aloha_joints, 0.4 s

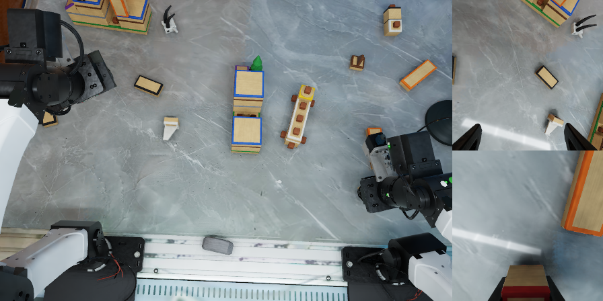R joints 13 51 24 -49 -1 -2, 152 -265 27, 22 6 -97, 26 -97 0, 32. L joints 0 69 62 -53 0 -25, 298 307 181, 50 0 -86, 37 -90 22, 81. Camera -30 42 792, 32 0 -95, 4 -100 1
[0.003, 1.198, 1.079, -0.923, 0.005, -0.442, 0.85, 0.227, 0.890, 0.413, -0.859, -0.020, -0.033, 0.34]

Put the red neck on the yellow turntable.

[0.003, 1.198, 1.079, -0.923, 0.005, -0.442, 0.85, 0.309, 1.147, 0.831, -1.011, 0.032, 0.186, 0.00]
